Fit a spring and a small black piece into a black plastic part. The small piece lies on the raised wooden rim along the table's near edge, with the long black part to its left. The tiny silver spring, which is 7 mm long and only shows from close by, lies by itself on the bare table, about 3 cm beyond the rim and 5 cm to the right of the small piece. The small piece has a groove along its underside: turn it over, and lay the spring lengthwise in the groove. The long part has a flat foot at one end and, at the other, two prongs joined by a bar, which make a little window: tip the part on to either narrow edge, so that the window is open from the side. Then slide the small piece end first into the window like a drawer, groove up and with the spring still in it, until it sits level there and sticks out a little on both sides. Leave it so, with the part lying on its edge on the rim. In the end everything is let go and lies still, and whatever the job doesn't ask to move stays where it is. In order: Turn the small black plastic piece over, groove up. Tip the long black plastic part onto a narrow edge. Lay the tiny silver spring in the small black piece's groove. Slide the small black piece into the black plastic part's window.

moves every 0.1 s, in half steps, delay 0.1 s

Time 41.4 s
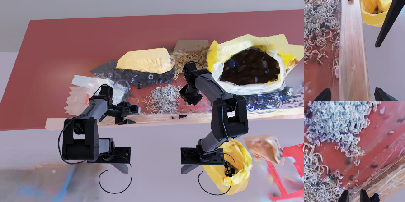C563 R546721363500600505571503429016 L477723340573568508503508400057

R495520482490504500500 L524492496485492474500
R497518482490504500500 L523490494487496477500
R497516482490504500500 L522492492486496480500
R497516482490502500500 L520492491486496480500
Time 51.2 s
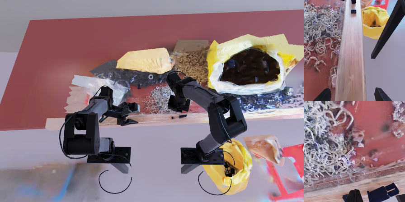C563 R530725350499600501598501480002 L480722339580560506506501400057

R495482465498468497500
R493482461499468496500
R498480465501476497500
R501480470501480497500
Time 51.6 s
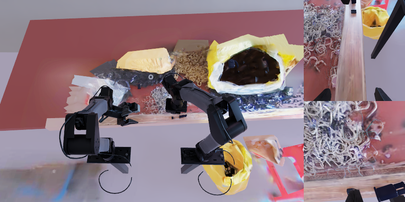C563 R527725347499600501600501494002 L480722339580560506506501400057

R502480472501480497500
R499482471501478497500
R498482470501478497500
R501482473501480497500
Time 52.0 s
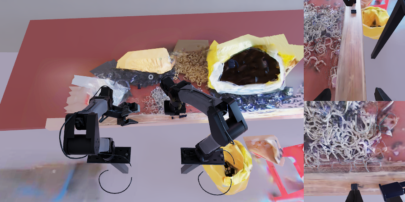C563 R525725345499600501600501504002 L480722339580560506506501400057

R504482478501486497500
R509482482501492497500
R510482483
R510482483
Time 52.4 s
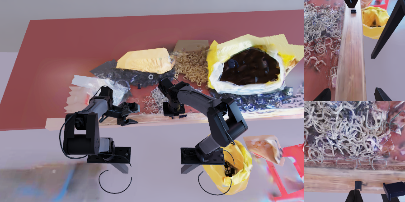C563 R524725344499600501600501508002 L480722339580560506506501400057

R511482485
R511482485
R511484485
R511490485
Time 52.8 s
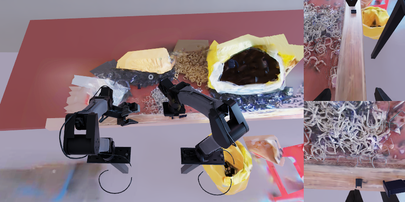C563 R524723344498600502600502509002 L480722339580560506506501400057

R509498489
R508500494
R504500499
hold
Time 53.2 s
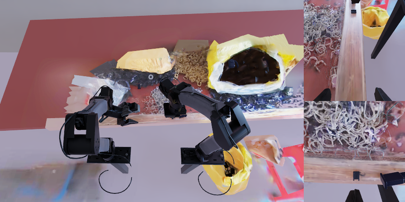C563 R525723342499600500600501510002 L480722339580560506506501400057

R501500504
R501500504
R501500504
R501500504
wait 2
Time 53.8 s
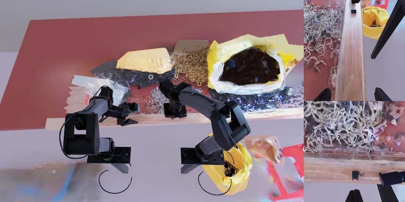C563 R526723342500600501600500510002 L480722339580560506506501400057

R499508506
R497514507
R497520507
R495518511
R495520511
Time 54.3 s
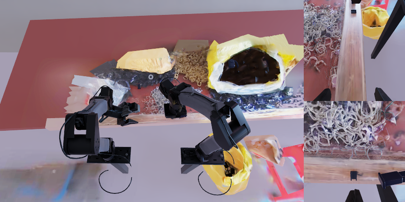C563 R526724341500600500600500510002 L480722339580560506506501400057

R495524511
R497524509
R495524511
R494522512
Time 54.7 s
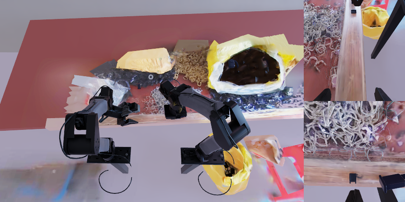C563 R526726341500600501599500510002 L480722339580560506506501400057

R495520511
R495516511
R495514511
R495514511
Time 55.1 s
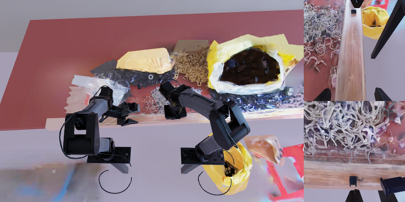C563 R526727341500600501599500510002 L480722339580560506506501400057

R495514511
R496510508
R496506505
hold
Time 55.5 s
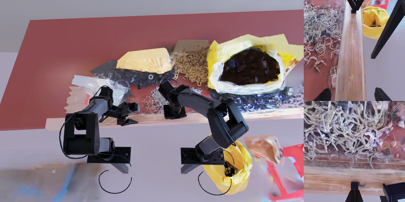C563 R525728342500600501599500510002 L480722339580560506506501400057

hold
hold
hold
hold
R502500499497500499517
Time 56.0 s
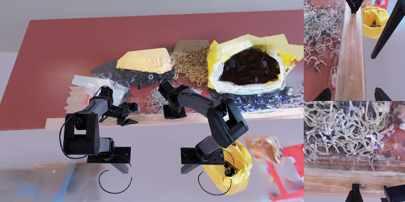C563 R525728343500600501599500510002 L480722339580560506506501400057

R502500499497500499517
R502500499499500498511
hold
hold
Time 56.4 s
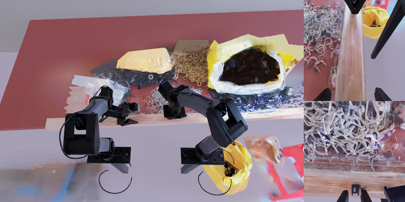C563 R525729342500600501599500510018 L480722339580560506506501400057

hold
R500492500
R500488500
R499482496503500501500
R502476492
R504474488506500501500
R503474483508500502500
R503480483506500501500
R505488482
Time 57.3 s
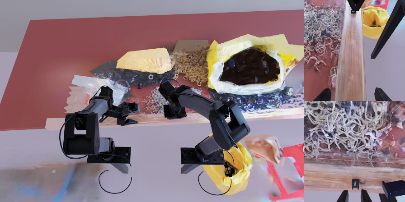C563 R525726342499600504599501512018 L480722339580560506506501400057

R508494487
R506496488
R506494488
R506494488
R505494489
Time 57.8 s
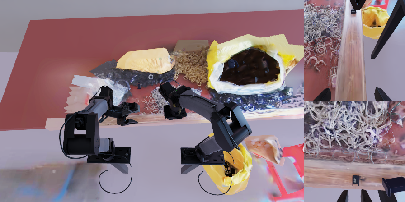C563 R526726341499600503599500511018 L480722339580560506506501400057

R503496493
hold
hold
hold
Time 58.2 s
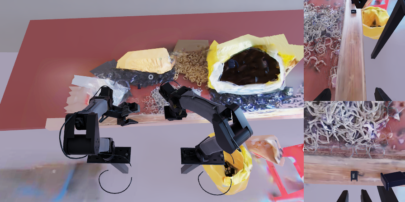C563 R526726340500600503599500510018 L480722339580560506506501400057

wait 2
R498506501
R497512502
R496516505503502501500
R493518507
R492520510
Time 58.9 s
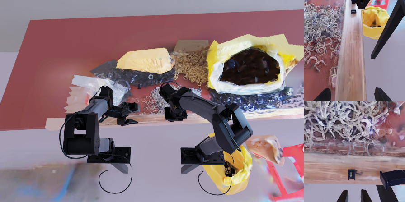C563 R527727338501600502599499510018 L480722339580560506506501400057

R490518514505500504500
R489516515505500504500
R487512516505500504500
R489510515
